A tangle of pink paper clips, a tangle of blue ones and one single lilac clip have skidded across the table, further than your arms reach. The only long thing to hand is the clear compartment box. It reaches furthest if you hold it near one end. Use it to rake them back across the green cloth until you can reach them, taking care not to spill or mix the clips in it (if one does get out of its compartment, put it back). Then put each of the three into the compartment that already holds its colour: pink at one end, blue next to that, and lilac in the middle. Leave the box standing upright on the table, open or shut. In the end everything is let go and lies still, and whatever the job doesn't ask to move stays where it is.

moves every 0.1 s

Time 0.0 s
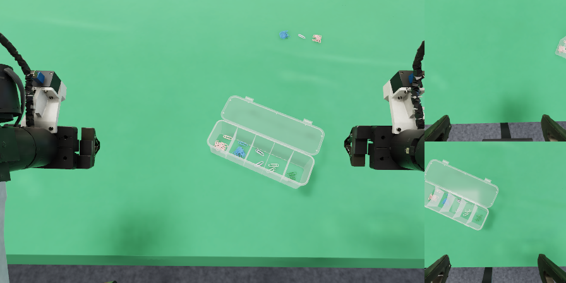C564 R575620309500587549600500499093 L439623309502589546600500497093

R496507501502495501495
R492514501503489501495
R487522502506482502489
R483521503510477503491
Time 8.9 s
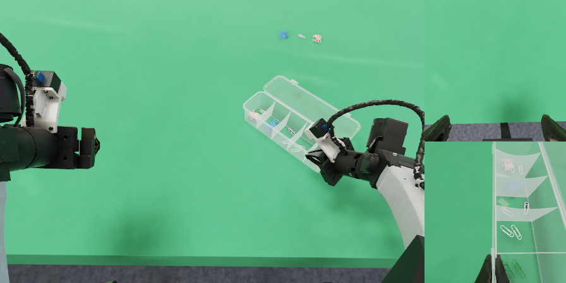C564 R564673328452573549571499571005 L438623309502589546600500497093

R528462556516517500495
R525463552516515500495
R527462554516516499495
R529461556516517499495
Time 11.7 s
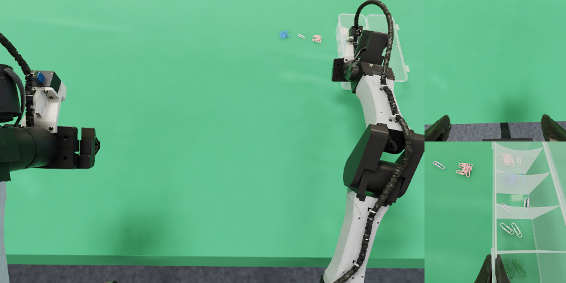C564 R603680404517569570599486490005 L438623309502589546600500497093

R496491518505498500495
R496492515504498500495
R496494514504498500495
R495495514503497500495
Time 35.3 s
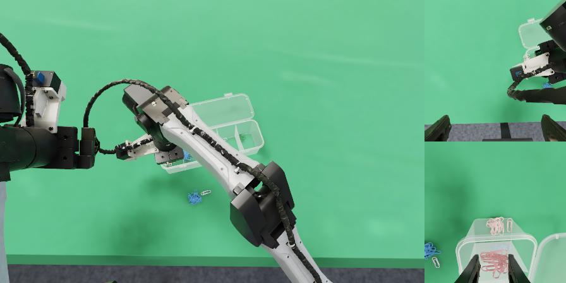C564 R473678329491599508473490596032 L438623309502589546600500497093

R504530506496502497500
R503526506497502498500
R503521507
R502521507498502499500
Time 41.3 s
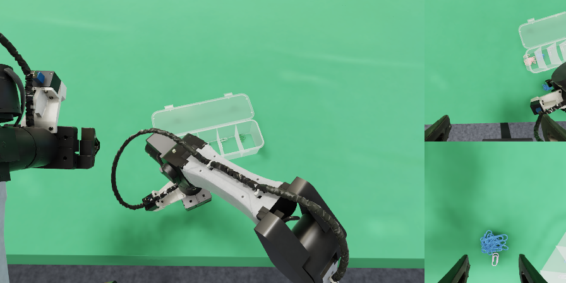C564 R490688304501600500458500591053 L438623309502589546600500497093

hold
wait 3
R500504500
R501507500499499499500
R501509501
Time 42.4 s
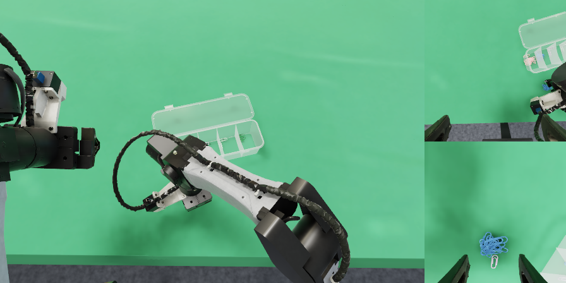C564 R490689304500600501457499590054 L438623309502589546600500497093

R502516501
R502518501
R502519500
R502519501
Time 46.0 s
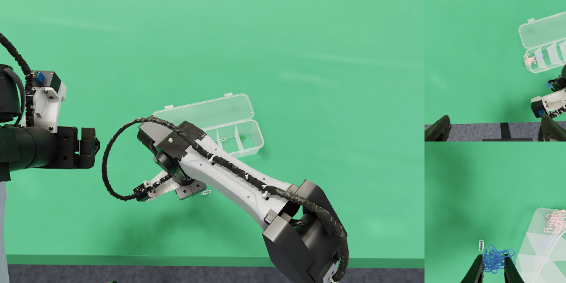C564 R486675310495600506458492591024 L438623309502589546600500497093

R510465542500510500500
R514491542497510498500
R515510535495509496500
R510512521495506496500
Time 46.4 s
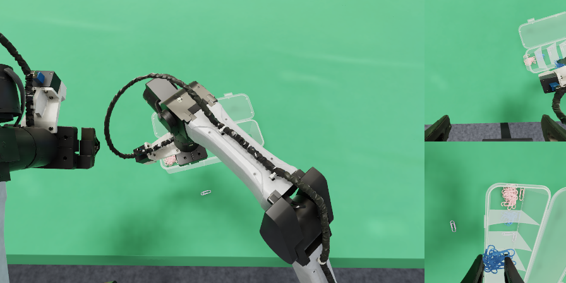C564 R487668325493599509469489594024 L438623309502589546600500497093

R506512523497505497500
R504514528497505498500
R503514526498505499500
R506527516495504497500
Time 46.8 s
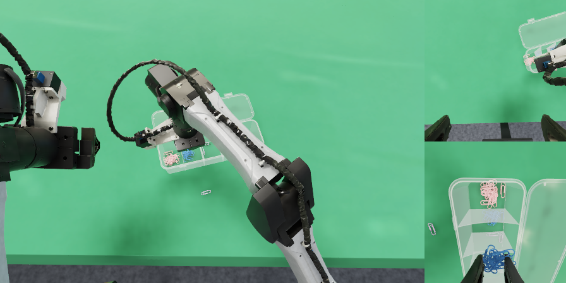C564 R486671334494599510473489596024 L438623309502589546600500497093

R508534502493503495500
R504528499494501496500
R503529499495501497500
R502530500495501497500
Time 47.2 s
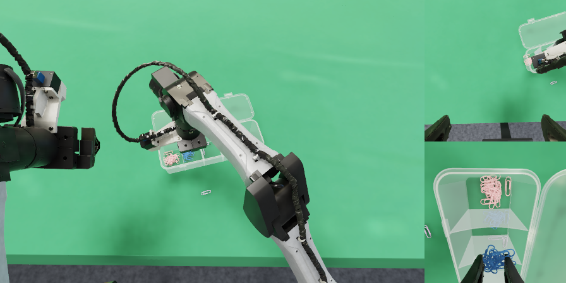C564 R488677334497600505473494596024 L438623309502589546600500497093

R502532500495501497500
R502529500496501497500
R502526500496501498500
R502522500497501498500
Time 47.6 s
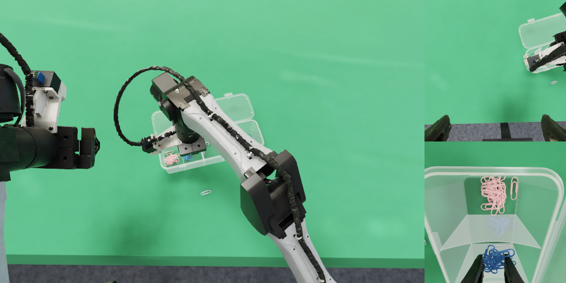C564 R488682334499600503473497596024 L438623309502589546600500497093

R501522500497501498500
R502523499497501498500
R503523499496501498500
R503523498496501498500
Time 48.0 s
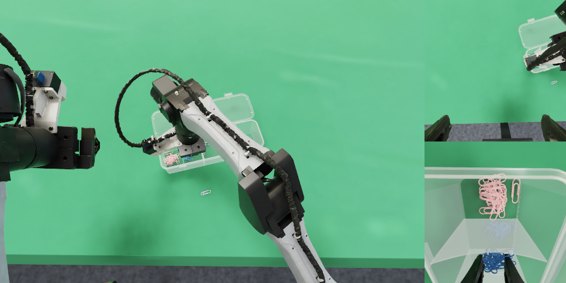C564 R488685334499600502473498596024 L438623309502589546600500497093

R502521499497501498500
R502518499497501498500
R502515499497501498500
R502514498497501498500
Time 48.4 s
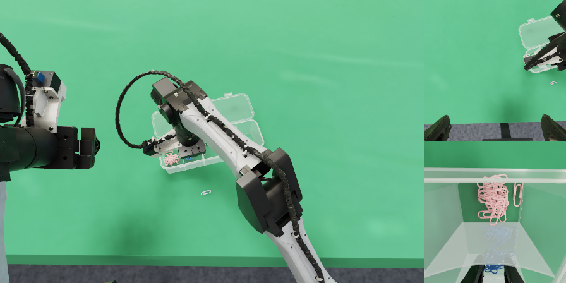C564 R488687335500600502473498596024 L438623309502589546600500497093

R502512499497501499500
R502510499
R502508499
R501505499
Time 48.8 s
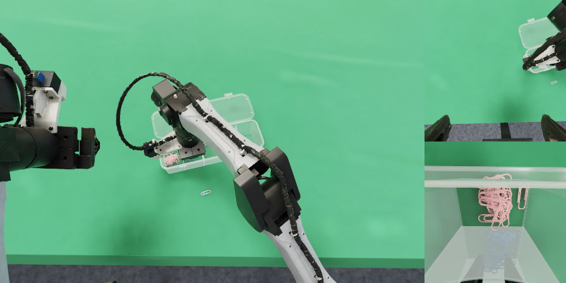C564 R488689334501600500473500596024 L438623309502589546600500497093

R500503499
hold
hold
hold
R500500499500500500490
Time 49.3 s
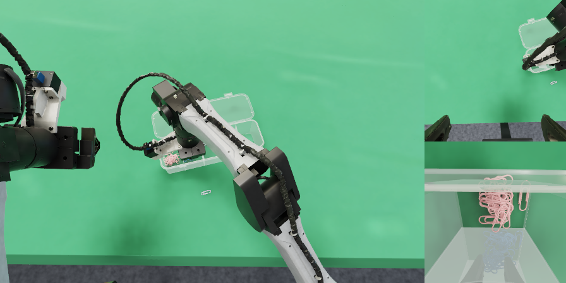C564 R488690334501600499473501596024 L438623309502589546600500497093

hold
R500500500500500500514
R501499500500501500510
R500482500502500501506
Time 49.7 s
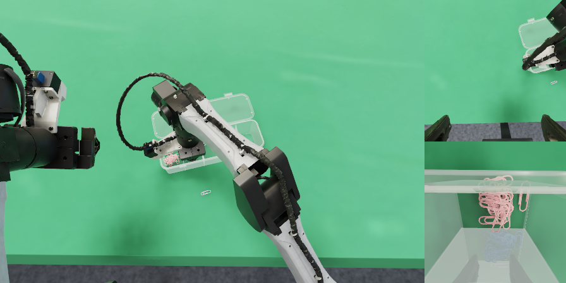C564 R488690334501600499473501596034 L438623309502589546600500497093

R500466500504500503500
R503447493505500504500
R505430488507499505500
R510434476506498505500
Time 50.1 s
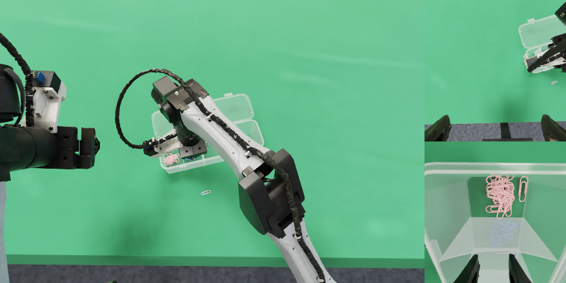C564 R489682332499600501473499596033 L438623309502589546600500497093

R515450464504498502500
R517473456500497500500
R512489458500496500500
R509495462501496500500
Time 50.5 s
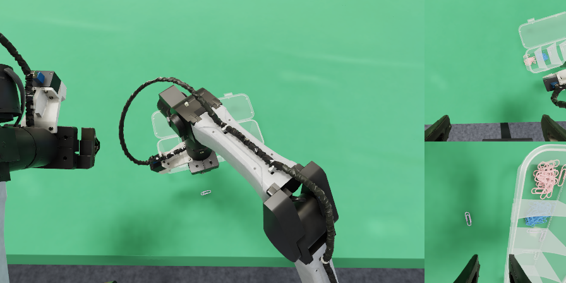C564 R496676318503600497471503596033 L438623309502589546600500497093

R508494466502497501500
R503500477504498503500
R500505488505499504500
R497509495505499504500
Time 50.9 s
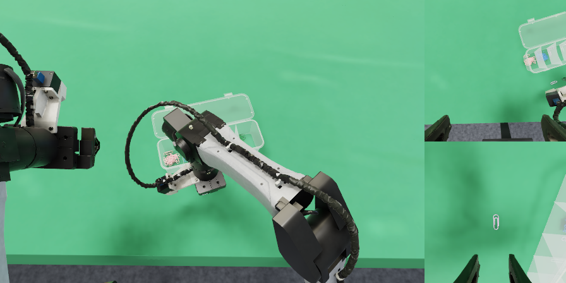C564 R500681308505600495469506595033 L438623309502589546600500497093

R495508499505499504500
R493499501505499505500
R493496503505499505500
R493495503505499504500
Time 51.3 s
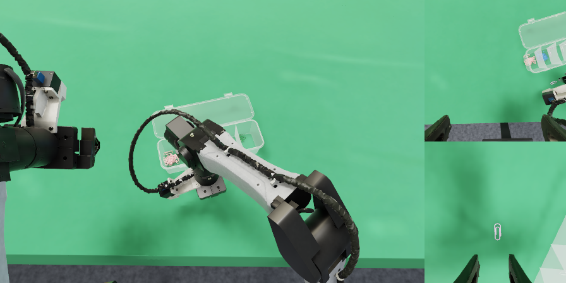C564 R500686308504600495468506595033 L438623309502589546600500497093

R494497502505499504500
R495497502504499503500
R495497502504499503500
R495497502504499503500
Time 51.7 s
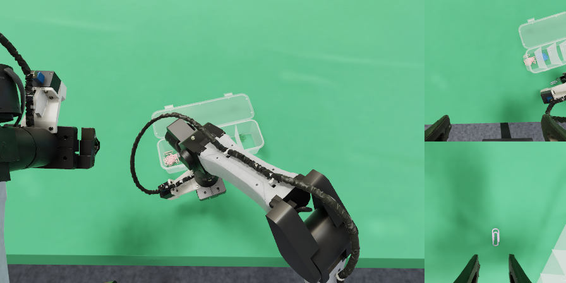C564 R500688308503600497468504595033 L438623309502589546600500497093

R496499501503499502500
R496497500503499502500
R496494501503499502500
R496493500503499502500
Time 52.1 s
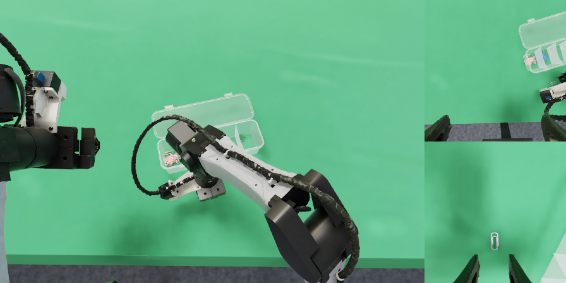C564 R500690308503600498468503595033 L438623309502589546600500497093

R497492500
R497492500
R497492500
R497491500
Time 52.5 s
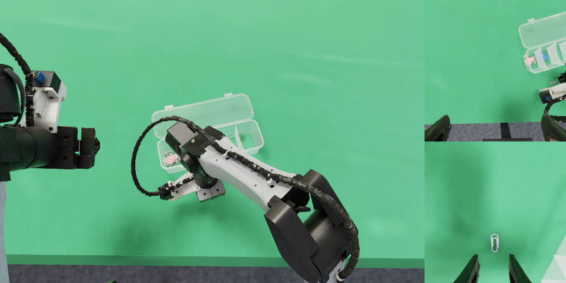C564 R499690308502600498468503595033 L438623309502589546600500497093

R498492501
R499493501
R500496501
hold
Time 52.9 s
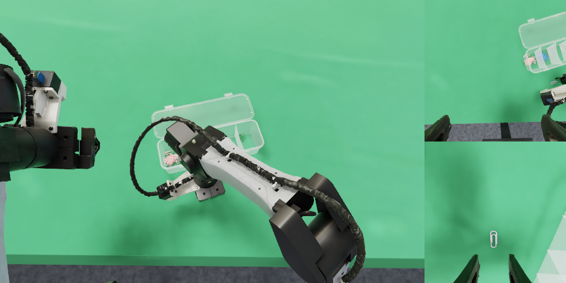C564 R499688308500600500467500595033 L438623309502589546600500497093

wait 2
R501504500
R501507500
R500510500499500499500
R500510501
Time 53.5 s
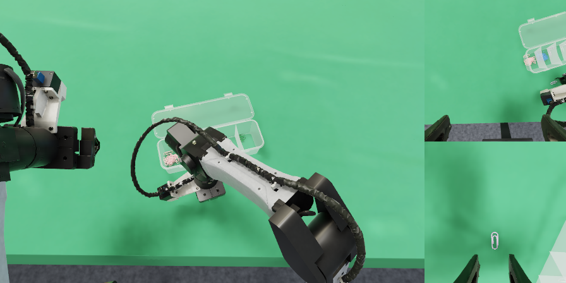C564 R499688308500600500467500595033 L438623309502589546600500497093

R499512501
R500515500
R501516500
R501517500
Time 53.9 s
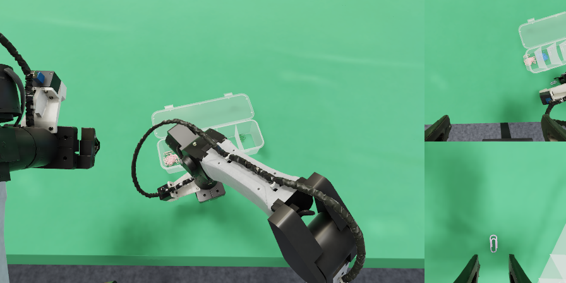C564 R499690308500600501467499595033 L438623309502589546600500497093

R500518500
R501520499
R501521499498499497500
R501522499498499497500
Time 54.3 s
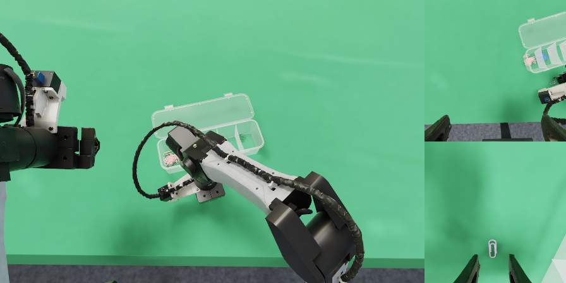C564 R498692308499600501467499595033 L438623309502589546600500497093

R501521499498499497500
R502521499498499498500
R502521499498500498500
R502521499498500498500
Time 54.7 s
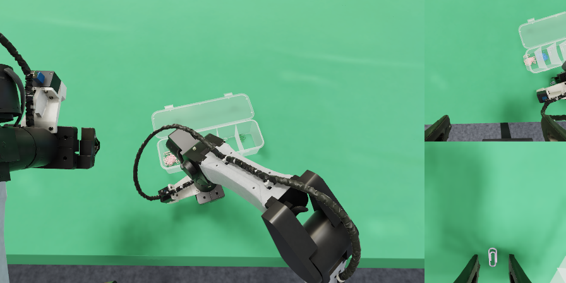C564 R498694308500600501467499594033 L438623309502589546600500497093

R502521499498500498500
R500500500500500500500
R500500500
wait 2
R499501501500500500495
R499501501500500500495
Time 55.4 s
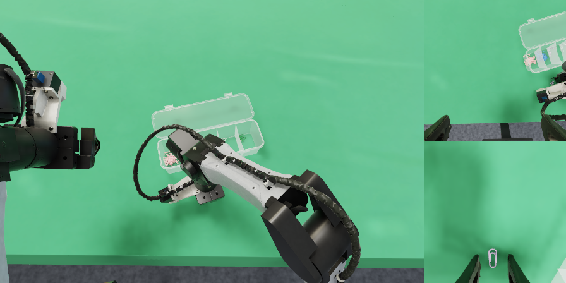C564 R498694308500600501467499594030 L438623309502589546600500497093

R499501501500500500493
R499501501500500500493
R500501501500500500493
R499501501500500500493
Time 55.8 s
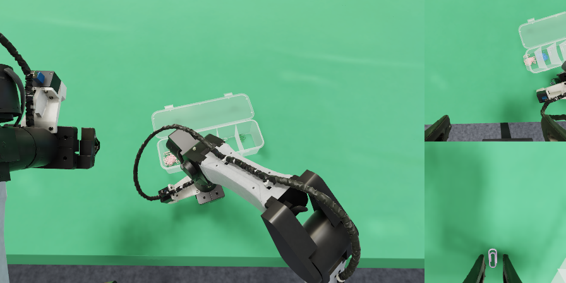C564 R498694308500600501467499594019 L438623309502589546600500497093

R499501501500500500493
R499501501500500500493
R499501501500500500494
R499501501500500500495
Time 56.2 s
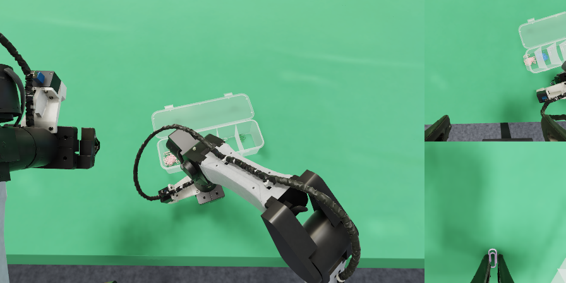C564 R498694308499600501467499594009 L438623309502589546600500497093

R500501501500500500495
R500500501500500500495
R499501501500500500495
R500501501500500500495
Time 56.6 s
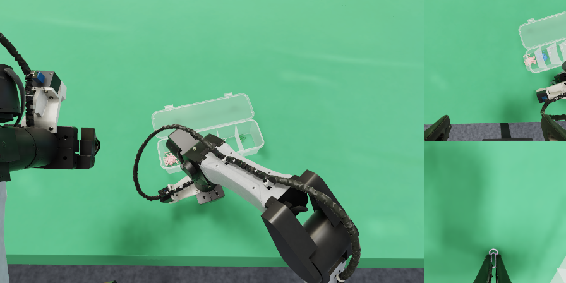C564 R498694308499600501467499594007 L438623309502589546600500497093

R500501500500500500495
R500501500500500500506
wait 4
R501487499
R501473499
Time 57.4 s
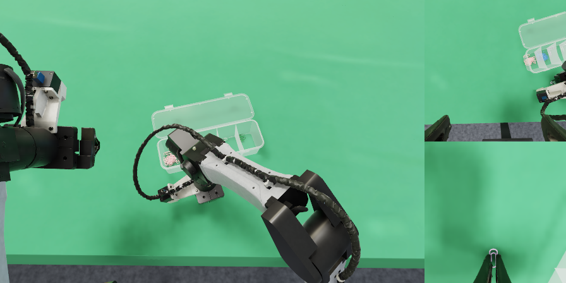C564 R498693309499600502467498594007 L438623309502589546600500497093

R502450501
R503431502499501499500
R513431517499503499500
R524439531498505498500
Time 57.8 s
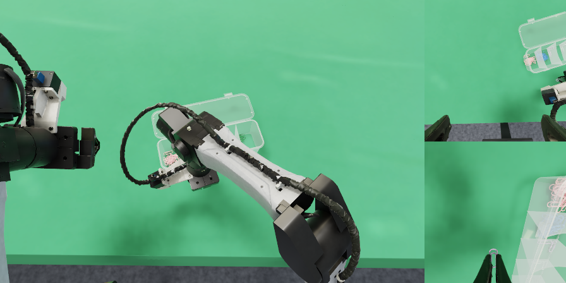C564 R494679313497600504467496594007 L438623309502589546600500497093

R529462536496505496500
R529486536494504495500
R522503530493501494500
R517506516493499494500
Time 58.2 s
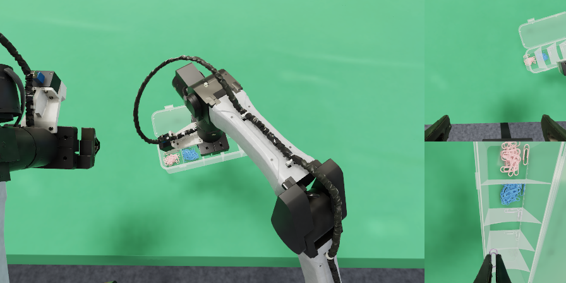C564 R500669329497600505475494597007 L438623309502589546600500497093

R510506519496498497500
R507508524498499498500
R506508523
R508521514497500498500
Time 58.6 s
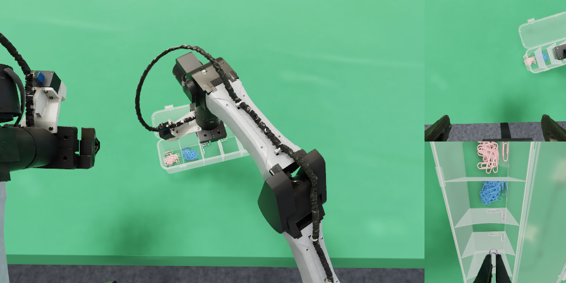C564 R499672339498600505474495596007 L438623309502589546600500497093

R509528500495499497500
R507523496496499497500
R504525498497499498500
R502524501
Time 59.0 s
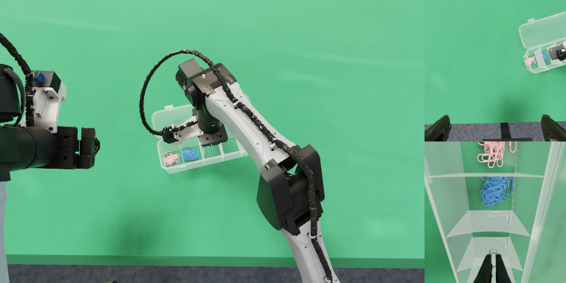C564 R501679338500600502474498597007 L438623309502589546600500497093

R503526500
R503523500
R503518501
R502515501499499499500
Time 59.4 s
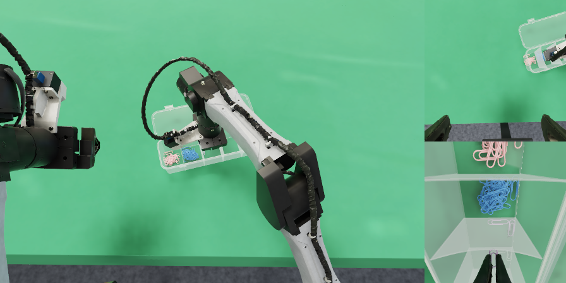C564 R500684338500600501474499597007 L438623309502589546600500497093

R503515500
R504516499
R505516498
R505516497498500498500
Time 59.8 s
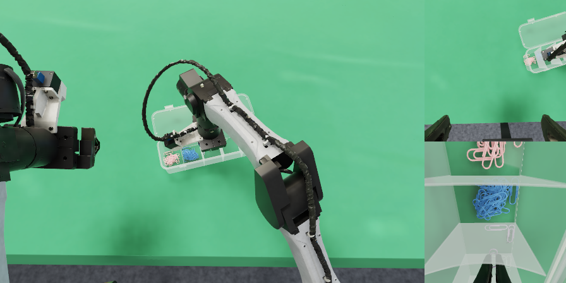C564 R500687339500600501474499597007 L438623309502589546600500497093

R505514497
R505511498
R505509497
R505507497
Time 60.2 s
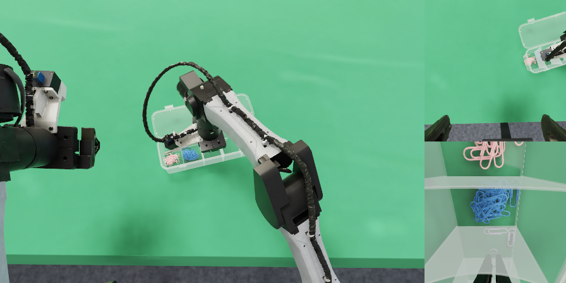C564 R500688339500600501474499597007 L438623309502589546600500497093

R505507497497500498500
R505507496497500498500
R505506497497500498500
R504503497
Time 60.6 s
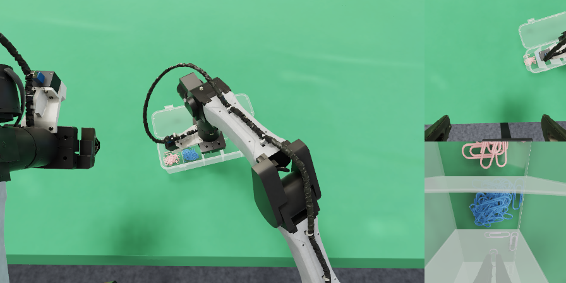C564 R500690339501600500474500597007 L438623309502589546600500497093

R503500497
R502499497
R502500498
hold
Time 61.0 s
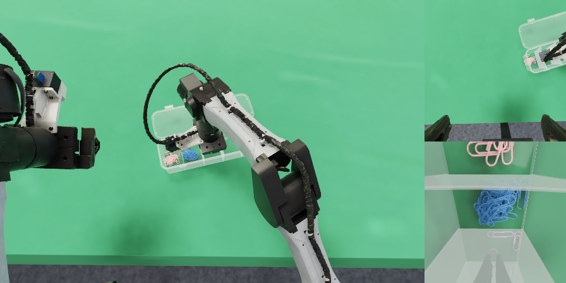C564 R501690338502600499474501596007 L438623309502589546600500497093

hold
hold
R500499500500500500514
R500498500500500500509
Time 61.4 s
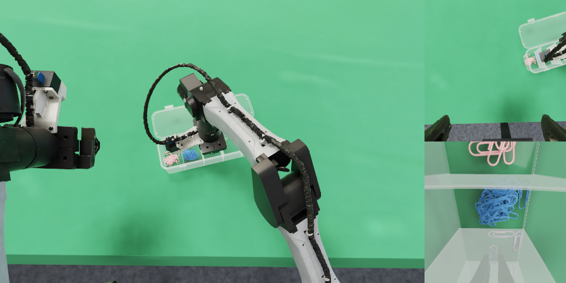C564 R501690338502600499474502596015 L438623309502589546600500497093

R500485500501500501500
R500471501
R499450500503500502500
R499431502505500503500
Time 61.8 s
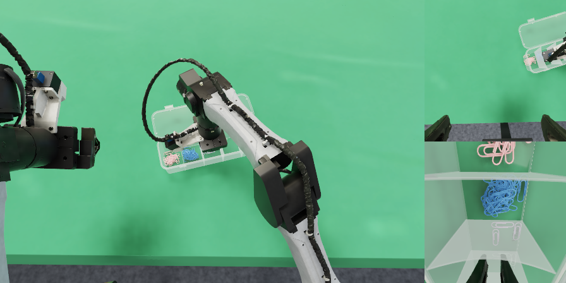C564 R501684338502600499473502596016 L438623309502589546600500497093

R507426488505500503517
R517426473504500502517
R522435464502500502521
R521440467503500502512
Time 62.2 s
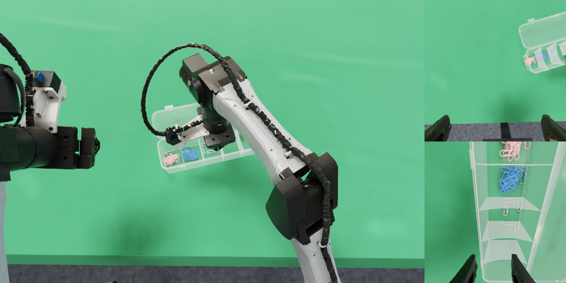C564 R504668333501600500473500596038 L438623309502589546600500497093

R512459480504500503506
R506477489503500502500
R502489496
R500491499
